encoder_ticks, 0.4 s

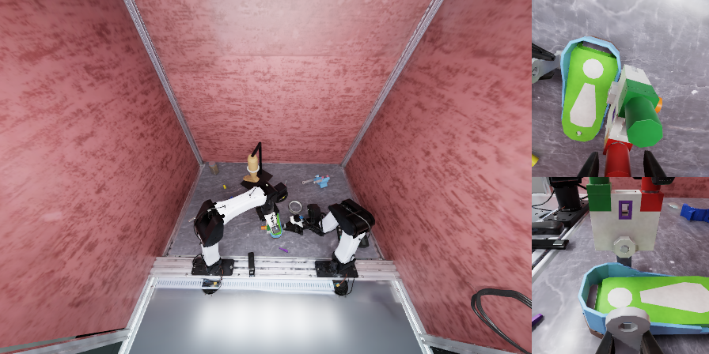R joints 21 107 20 45 -70 -40, 195 -65 45, -10 96 -24, 99 10 1, 18. L joints -51 104 90 -76 2 106, 207 39 136, -3 -3 -100, -40 92 -1, 34. Camera -130 52 873, 64 0 -77, 1 -100 1
2284,3261,2276,2561,1254,1589,18,1467,3232,3072,1186,2074,3250,34

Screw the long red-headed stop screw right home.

2284,3261,2276,2561,1255,1591,0,1469,3233,3074,1190,2072,2608,35
